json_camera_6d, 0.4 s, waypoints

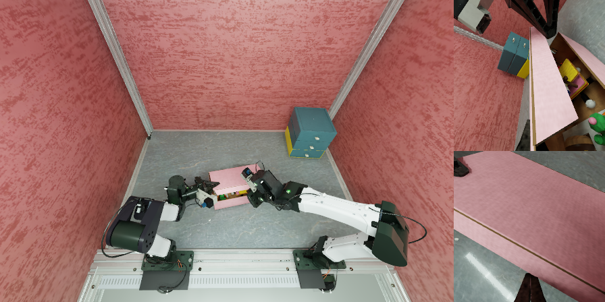R 97 178 792, -41 13 90, 75 -51 42, 0. L -44 147 813, 90 -24 36, 8 91 42, 2. Camera 869, 2 -64 -77
{"right": {"position": [0.097, 0.178, 0.792], "rotation": [-0.516, -0.849, -0.114, 0.751, -0.512, 0.416], "gripper": 0.000}, "left": {"position": [-0.044, 0.147, 0.813], "rotation": [0.424, 0.350, -0.835, 0.075, 0.906, 0.418], "gripper": 0.002}}

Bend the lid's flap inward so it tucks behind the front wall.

{"right": {"position": [0.085, 0.161, 0.790], "rotation": [-0.479, -0.859, -0.182, 0.747, -0.507, 0.430], "gripper": 0.000}, "left": {"position": [-0.044, 0.147, 0.813], "rotation": [0.423, 0.349, -0.836, 0.076, 0.906, 0.417], "gripper": 0.000}}
